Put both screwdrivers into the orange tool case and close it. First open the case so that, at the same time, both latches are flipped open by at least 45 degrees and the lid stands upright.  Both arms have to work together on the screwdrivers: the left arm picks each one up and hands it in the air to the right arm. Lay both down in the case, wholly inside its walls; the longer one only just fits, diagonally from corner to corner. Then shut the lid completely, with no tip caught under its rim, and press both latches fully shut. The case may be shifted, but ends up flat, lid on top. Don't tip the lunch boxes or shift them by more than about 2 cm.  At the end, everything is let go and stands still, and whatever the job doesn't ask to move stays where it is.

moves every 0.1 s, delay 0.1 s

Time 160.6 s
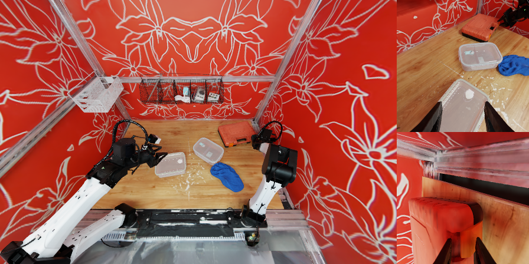C549 R604685393519568571516569429026 L456637336560549563572501430052

R499509496496500501500
R499509496496500501500
R499509496496500501500
R499509496496500501500
R499509496496500501500
R499509496496500501500
R499509496496500501500
R499509496496500501500
R498506497496500501505
R498502499496499501505
R497494504495498500517
R496484508495497500514
R496471506492497498521
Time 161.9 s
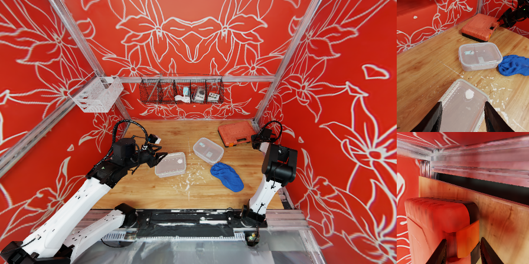C549 R604686393517572567515565426044 L456637336560549563572501430052

R496458503490497496514
R490449497488496496515
R484446490488495497508
R476450482488495500509
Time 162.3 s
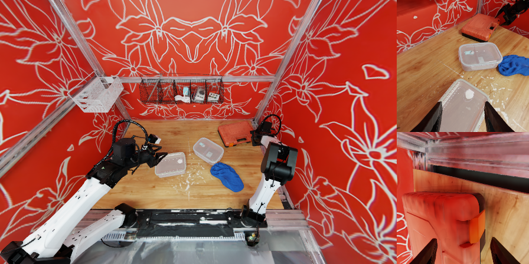C549 R600679394512581557517555418065 L456637336560549563572501430052

R470451478489494502505
R469448479492494503500
R470443482496495503500
R473444485498495503500
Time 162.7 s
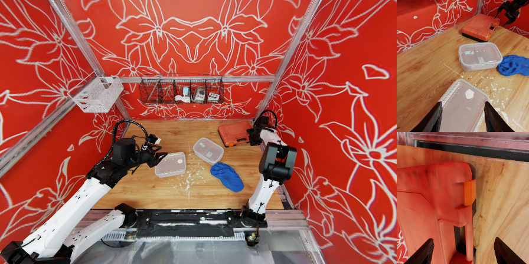C549 R590675387504591542519540411070 L456637336560549563572501430052

R476447487500496502500
R480451490502497502500
R484454492503498501500
R489456496505499500500
